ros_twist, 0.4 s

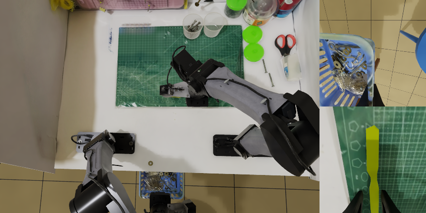R 165 -66 19, 2 6 -100, 100 2 2, 29. L -181 41 -69, 31 0 -95, -95 0 -31, 3. Camera -13 -8 844, 16 7 -98, 2 -100 -6

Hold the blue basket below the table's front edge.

right_twist: {linear: {x: -0.003, y: -0.003, z: 0.000}, angular: {x: 0.02, y: 0.02, z: 0.00}}
right_gripper: {position: 0.030}
left_twist: {linear: {x: 0.000, y: 0.000, z: 0.000}, angular: {x: 0.00, y: 0.00, z: 0.00}}
left_gripper: {position: 0.000}
